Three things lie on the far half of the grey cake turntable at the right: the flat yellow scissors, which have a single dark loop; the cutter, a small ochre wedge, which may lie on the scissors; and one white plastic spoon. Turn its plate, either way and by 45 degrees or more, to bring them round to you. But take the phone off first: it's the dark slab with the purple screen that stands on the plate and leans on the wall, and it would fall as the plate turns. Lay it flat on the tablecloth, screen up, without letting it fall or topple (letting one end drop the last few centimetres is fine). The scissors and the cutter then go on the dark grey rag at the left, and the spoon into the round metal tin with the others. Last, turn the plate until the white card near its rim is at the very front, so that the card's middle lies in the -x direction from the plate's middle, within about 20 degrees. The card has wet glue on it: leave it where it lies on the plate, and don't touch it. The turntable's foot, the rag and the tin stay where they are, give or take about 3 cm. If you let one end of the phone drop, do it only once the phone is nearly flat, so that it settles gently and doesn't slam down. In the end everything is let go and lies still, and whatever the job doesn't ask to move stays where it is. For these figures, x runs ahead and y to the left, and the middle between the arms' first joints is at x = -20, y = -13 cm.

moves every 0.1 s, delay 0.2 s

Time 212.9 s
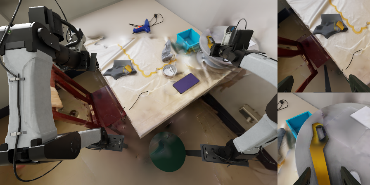C563 R604631387514556582599500483054 L436598332504589546600500492092

R496514502497499500482
R496510501498499500489
R496506501498499500489
R496502501499499500489
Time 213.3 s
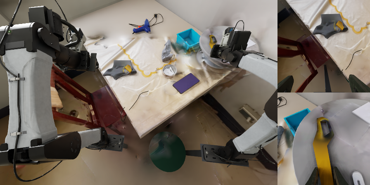C563 R604633387514557581599500483028 L436598332504589546600500492092

R496486500503499500490
R496471498506499500490
R496454495509499500490
R496444493512499500490
R496460495508499500490
R496481498504499500490
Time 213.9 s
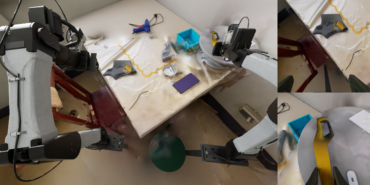C563 R604625386514552584599501483028 L436598332504589546600500492092

R496498501
R496503502
R496503502
R496503502
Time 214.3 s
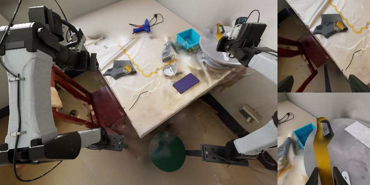C563 R604616385514547587599502483028 L436598332504589546600500492092

R496503502
R497503502
R498503502
R499503502
R500503502
R499503502
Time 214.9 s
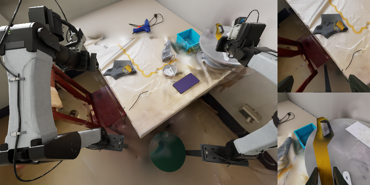C563 R603616385514547587599502484028 L436598332504589546600500492092

R499502502
R499502501
hold
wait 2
R494500504500499500490
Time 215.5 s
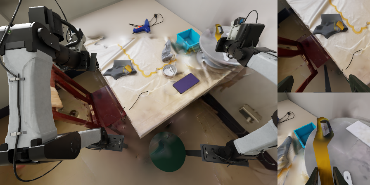C563 R603617385514547587599501484028 L436598332504589546600500492092

R477502514500495500490
R450505527500490500490
R419508537501485500490
R391513539501481499490
R368522535501479499490
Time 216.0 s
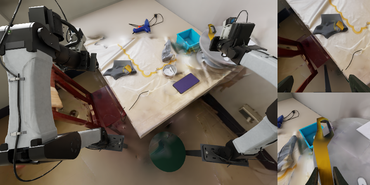C563 R593620391507548587600502491028 L436598332504589546600500492092

R350529524502477499490
R401520512501486499490
R396523500501486500490
R381523491503484501490
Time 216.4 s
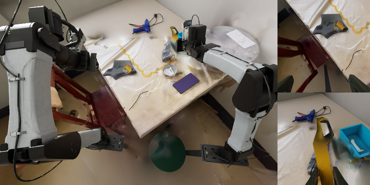C563 R544630401482548586598501520028 L436598332504589546600500492092

R358534477504481501490
R393532473501485499490
R399536461501485499490
R409527460503487501490
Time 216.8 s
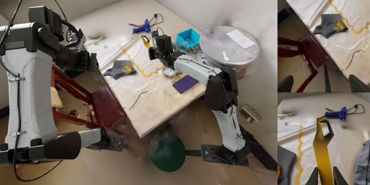C563 R502641395464547580591501541028 L436598332504589546600500492092

R413525458504488502490
R423528455502489501490
R447520464501492500490
R478505487
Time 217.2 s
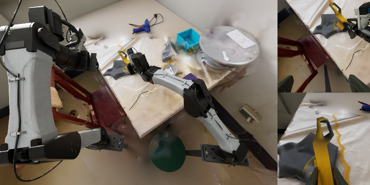C563 R469654379450547572582501557028 L436598332504589546600500492092

R500493505502502501490
R510489516502504502490
R511492515502504501490
R509492513502504501490
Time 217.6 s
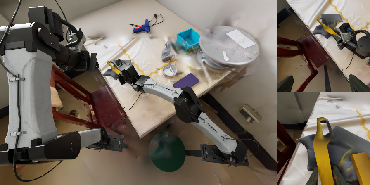C563 R456659368444548567577501564028 L436598332504589546600500492092

R508492511502503501490
R507494509502503501490
R505496506
R502497503
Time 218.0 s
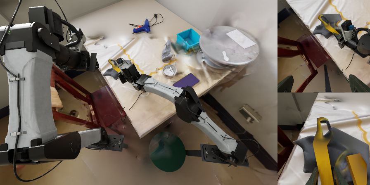C563 R458658370445547569578501562028 L436598332504589546600500492092

hold
R499498499
R499498499
R499498499
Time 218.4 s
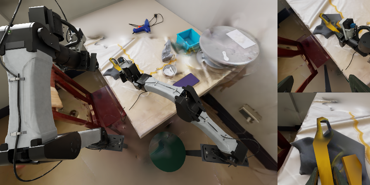C563 R459658372446546570579500561028 L436598332504589546600500492092

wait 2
R499510497499499498490
R497520496498499497490
R498525496497499497490
R499530496497499496490
R500526496497499496514
R499519496498499497512
R499513497498499498508
R499513497
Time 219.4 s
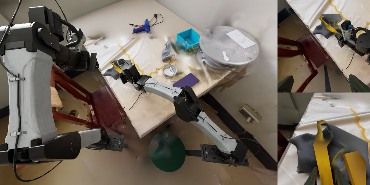C563 R459662372447548570579500561035 L436598332504589546600500492092

R499513497
R499513497
R500511497
R500508498
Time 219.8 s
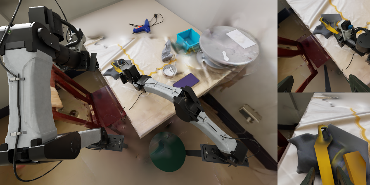C563 R459662372447548570579500561039 L436598332504589546600500492092

R498486500501499501500
R497467501503499504500
R496448501505499506500
R496431501507499508500
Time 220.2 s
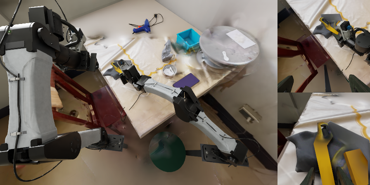C563 R459664372447549569579499561039 L436598332504589546600500492092

R497411501509499511513
R497416500509499510513
R498412499509499511506
R499436498507499508500
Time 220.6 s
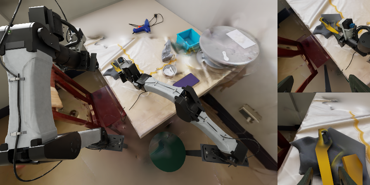C563 R459655372446545571579500561049 L436598332504589546600500492092

R500456498505499505500
R500467498503499504500
R500470498503499503500
R500470498503499504500
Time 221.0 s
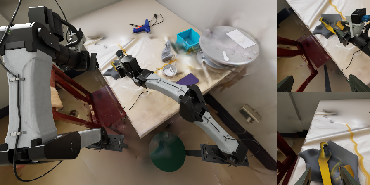C563 R458644372443539573579502561052 L436598332504589546600500492092

R500470498503499504500
R500472498503499503500
R500479498502500502500
R500492499
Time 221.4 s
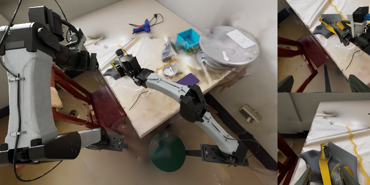C563 R458640372443537573579502561052 L436598332504589546600500492092

R500503500
R500507500
R500507500
R500507500
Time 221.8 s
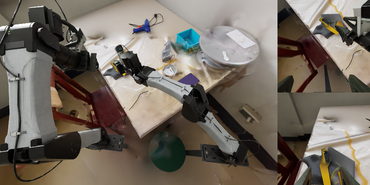C563 R458635372442535574579503561052 L436598332504589546600500492092

R500507500
R500507500
R500506500
R500506500
R500505500
R500505500
R500505500
R507503505
R527500519498504498500
R556495535497508496500
R595484554495513495500
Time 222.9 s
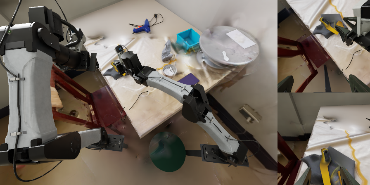C563 R459635372442535574579503561052 L436598332504589546600500492092

R633466565496518495500
R600457546500514499500
R610454536499514499500
R629465522495515496500
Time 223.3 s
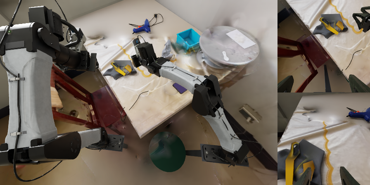C563 R489637390458546578588501547052 L436598332504589546600500492092

R660474510491518495500
R622476508495515497500
R629474495496517498500
R629482472493516498500
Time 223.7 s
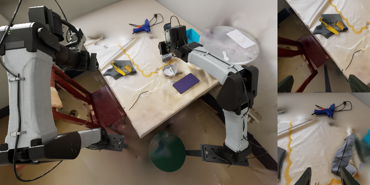C563 R535629399477554581596499527052 L436598332504589546600500492092

R640489452489518499500
R601485466495513500500
R589485460496513501500
R574496449494511501500
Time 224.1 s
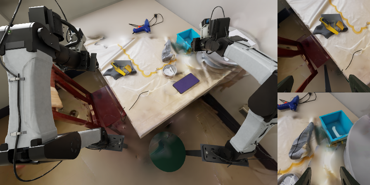C563 R581625392498563578600499504052 L436598332504589546600500492092

R573503441492511502500
R567498448495511501500
R540496464498506501500
R514498480
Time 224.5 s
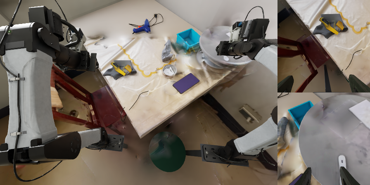C563 R609624377510569572599499487052 L436598332504589546600500492092

R499501491
R496503494
R497502494
R497502494
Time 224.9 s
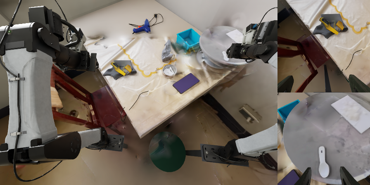C563 R617622371513569571598499482052 L436598332504589546600500492092

R497501495
R497499496
R499498497
R499498498
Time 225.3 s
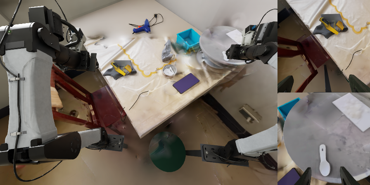C563 R616623370512570571599500483052 L436598332504589546600500492092

hold
hold
hold
R501514502497500500500
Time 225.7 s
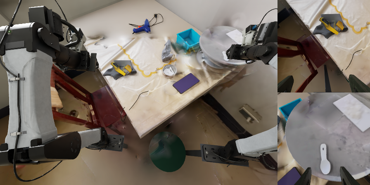C563 R616623370512569571599500484052 L436598332504589546600500492092

R501527504494501501500
R501533505493501501500
R501538506491501502500
R502538506492501501500
R502534505493501501500
R502530504493501501500
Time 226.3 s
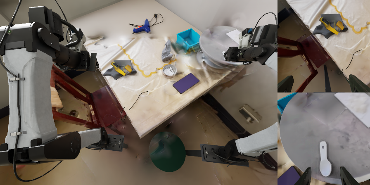C563 R616629370511573568599500484052 L436598332504589546600500492092

R502529505494501501500
R502522504495501501462
R502517504496501500462
R502513503497501500483
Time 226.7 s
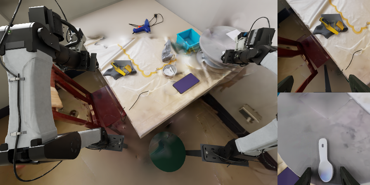C563 R616634370510576565599500485042 L436598332504589546600500492092

R502509503498501500490
R503505502499501500490
R502501502500501500490
R502486500503501499490
R501471499507501498490
R501457496510501498490
R501449494512501497490
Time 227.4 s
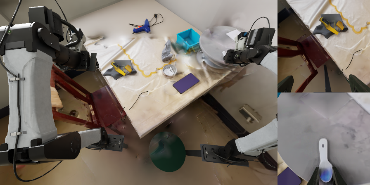C563 R616633370510575565599500485025 L436598332504589546600500492092

R500450493512501497490
R500454492511501498490
R501471495507501498490
R502486498504501499490
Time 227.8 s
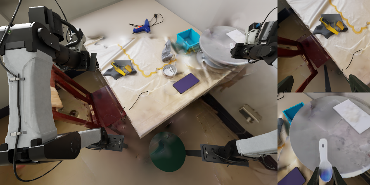C563 R615617368512566574599500485025 L436598332504589546600500492092

R502497501
R502501502
R501501502
R501501502
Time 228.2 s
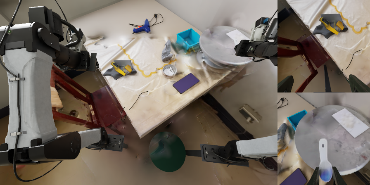C563 R615611367512562577599500485025 L436598332504589546600500492092

R502501502
R502501502
R501501502
R500501502
R500502501
R501502501
R501502501
R501502501
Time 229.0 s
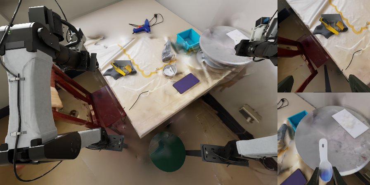C563 R615611367512562578599500485025 L436598332504589546600500492092

R500502501
R491507505497498500490
R466520516493492501490
R431538528488484501490
R393553533484476501490
R369562527481472500490
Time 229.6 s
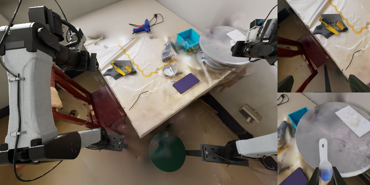C563 R610616370508566575599500489025 L436598332504589546600500492092

R362567512481471498490
R369564498483473497490
R392553488486478496490
R428532489492486497490
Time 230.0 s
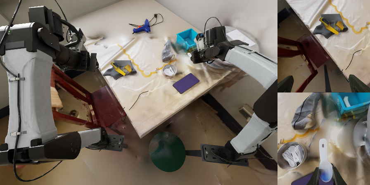C563 R566642375487582555597500523025 L436598332504589546600500492092

R466509497498494499490
R489494503
R500489507
R501490506
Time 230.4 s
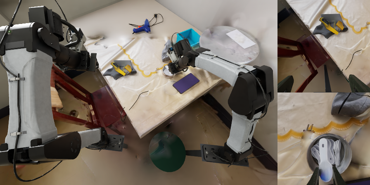C563 R541656369481589542591500541025 L436598332504589546600500492092

R501491506
R501491506
R501493505
R502497503
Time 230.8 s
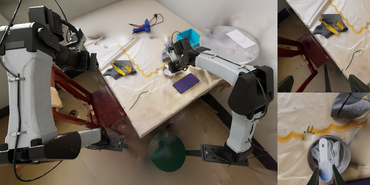C563 R541654370481588543591500541025 L436598332504589546600500492092

R502500501
R502502501
R501502500
R500502500
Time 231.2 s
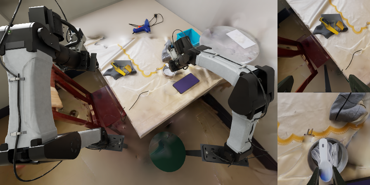C563 R541653371481588544592500540025 L436598332504589546600500492092

hold
hold
hold
hold
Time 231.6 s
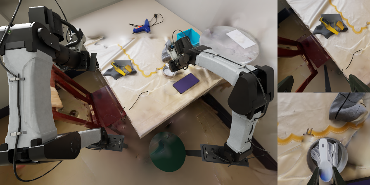C563 R541653371481588544592500540025 L436598332504589546600500492092

hold
R502513498497500499490
R504526497494501498490
R504529496494501498490
R503523496495500498490
R502511497498500499514
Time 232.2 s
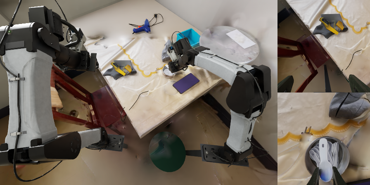C563 R541658371483590541592500540025 L436598332504589546600500492092

R501505498499500500510
R501504498499500500506
R501504498
R501504498
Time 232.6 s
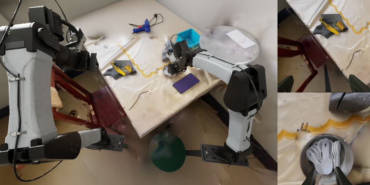C563 R542661371484591539592500539035 L436598332504589546600500492092

R501504498
R501503498
R501502498
R500495498501500501500
R500489498502500501500
R500473499505500502500
R501457500508500503500
R507438501512502504493
R514423501515503505493
R527421500514507504491
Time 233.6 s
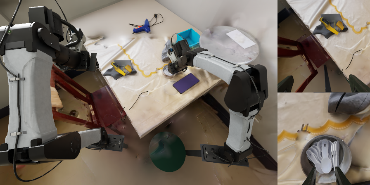C563 R542658371483590541592500539033 L436598332504589546600500492092

R537427499512510502494
R545436498509512501492
R549438500509514500494
R550438502510514500495
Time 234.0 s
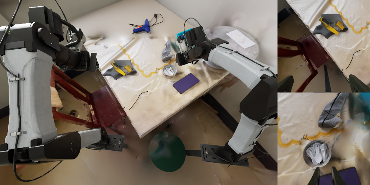C563 R551637372483584552595499532022 L436598332504589546600500492092

R548435503512514501500
R546442502512512501500
R544450500511511501500
R529463498509507500500
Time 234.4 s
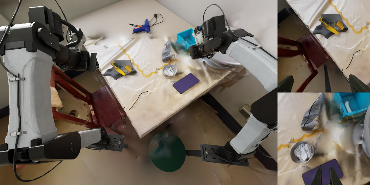C563 R567626373492581558598497517016 L436598332504589546600500492092

R528470498508507500500
R531475497508507500500
R540478497508508500495
R544482495507509500495
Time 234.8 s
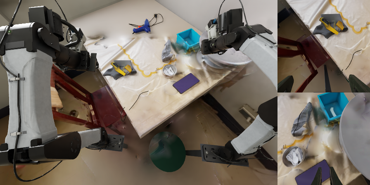C563 R579619375498578562600497508016 L436598332504589546600500492092

R542485495507508499500
R539487495506507499500
R538487494506507499500
R539486495506507499500
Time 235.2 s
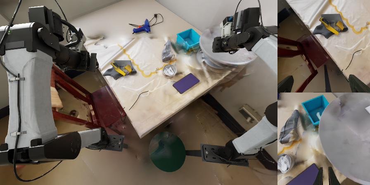C563 R594618376505575566600497496012 L436598332504589546600500492092

R538485495507506499500
R538485495507506499500
R537486494506506499500
R536486495506506499500
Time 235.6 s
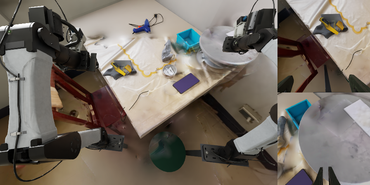C563 R609618377513572568599498484012 L436598332504589546600500492092

R536486496507505498495
R536488496506505499495
R535491495505505499500
R535492497505505499500
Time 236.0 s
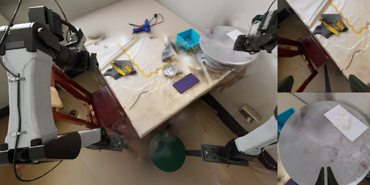C563 R623616377521568570596498474005 L436598332504589546600500492092

R534495499504505499496
R533499500503504499500
R521500502503502500500
R517501504503501499500
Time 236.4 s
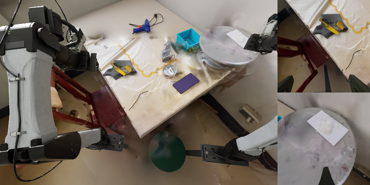C563 R637615376528565571593499464000 L436598332504589546600500492092

R514501504503500499500
R515505503
R512509502
R507510502501498500500
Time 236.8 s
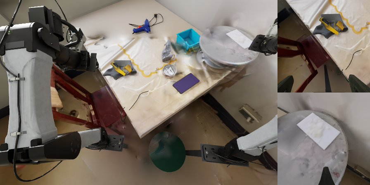C563 R645617376531563571592499460000 L436598332504589546600500492092

R503509502
R501512500
R501513500
R501513500
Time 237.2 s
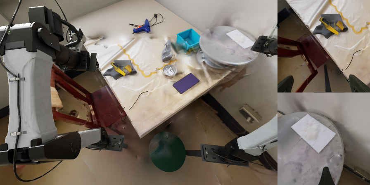C563 R649618377532562572591500459000 L436598332504589546600500492092

R501513500
R500512500
R498509499
R497507500
